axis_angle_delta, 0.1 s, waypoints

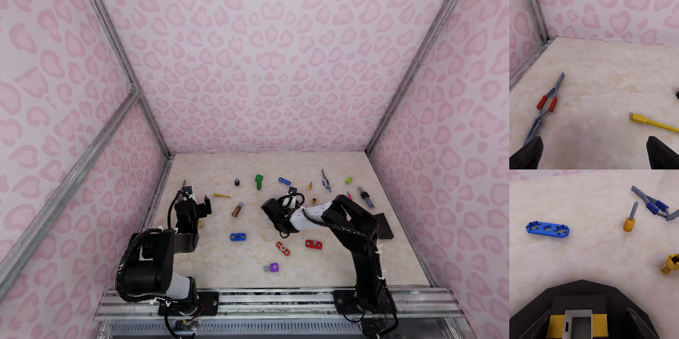R 386 -94 31, 79 -35 -49, -40 -92 2, 58. L 372 330 94, 92 13 -37, 15 -99 2, 92. Camera -133 67 872, 66 0 -75, -1 -100 -1

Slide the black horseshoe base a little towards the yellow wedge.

right position: 0.3 0.8 0.0; rotation: 0.57 0.43 0.70 2.3; gripper: 5.7
left position: 0.0 0.0 0.0
